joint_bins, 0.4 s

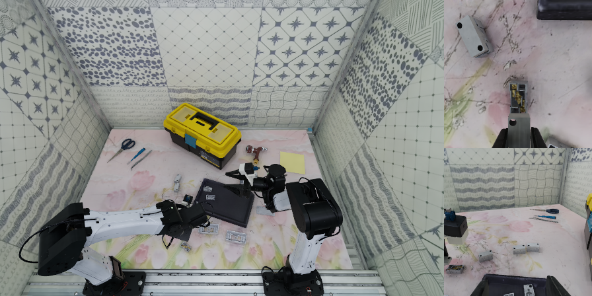R joints 9 105 34 67 -71 -4, 324 -86 158, 15 99 -1, 99 -15 -1, 48. L joints -62 90 53 -51 -22 -46, 174 102 58, 31 12 -94, -25 -95 -20, 19. Camera -109 -63 886, 63 0 -77, 0 -100 0

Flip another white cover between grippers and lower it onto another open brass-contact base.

128 128 128 128 128 128 141 134 131 127 136 128 133 21
